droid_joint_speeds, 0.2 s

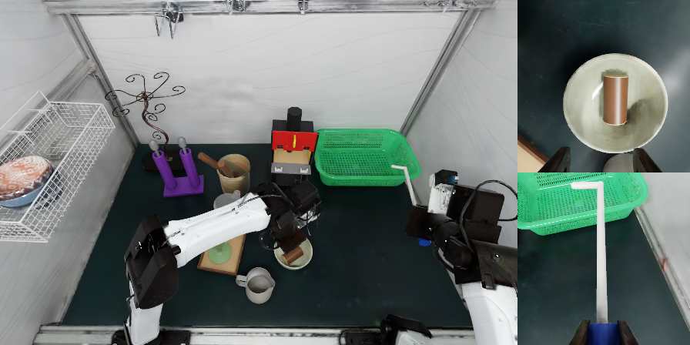R joints -14 47 60 -54 1 1, 243 -361 262, 73 -18 -66, -24 -97 0, 22. L joints -57 113 100 -63 -1 0, 241 -59 128, 15 -20 -97, -84 -55 -1, 48. Camera -78 14 792, 65 1 -76, 1 -100 -1

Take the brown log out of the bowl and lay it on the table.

[0.00, 0.00, 0.00, 0.00, 0.00, 0.00, 1.00, -0.10, 0.20, -0.01, 0.15, 0.03, 0.00, 0.50]
